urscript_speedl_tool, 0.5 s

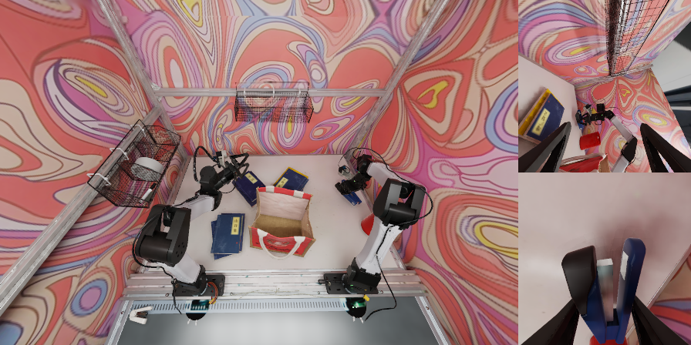R 498 745 477, 1 99 11, 94 -5 33, 62. L -58 510 487, 75 -15 64, 4 -96 -27, 92. Camera 798, 0 77 64, 100 0 0

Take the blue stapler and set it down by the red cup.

speedl(in_tool([-0.003, 0.003, 0.036, 0.01, 0.01, 0.00]), a=5) # right
rq_move(197) # right
speedl(in_tool([0.000, 0.000, 0.000, 0.00, 0.00, 0.00]), a=5) # left
rq_move(0) # left
